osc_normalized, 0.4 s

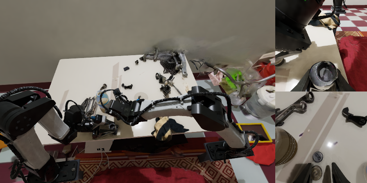R 276 89 30, 67 22 -71, 34 -94 4, 34. L 165 142 28, -6 -96 -29, -100 5 1, 39. Camera -77 43 691, 55 -7 -83, -12 -99 0

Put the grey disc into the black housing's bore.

[0.003, -0.001, 0.003, 0.008, -0.007, -0.008, 0.26, 0.000, -0.002, 0.005, -0.008, -0.008, -0.004, 0.28]
